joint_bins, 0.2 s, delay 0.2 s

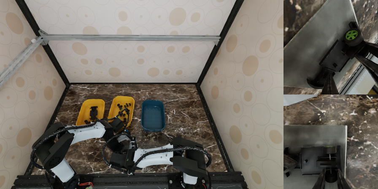R joints 80 101 57 -41 26 80, 127 -8 26, 45 2 -89, -1 -100 -3, 20. L joints -42 98 51 -43 30 1, 144 61 19, -33 -38 -86, -59 -63 50, 0. Camera -116 -44 866, 65 -2 -76, -2 -100 2

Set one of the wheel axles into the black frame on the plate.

128 127 128 127 128 128 97 128 128 128 128 128 128 0
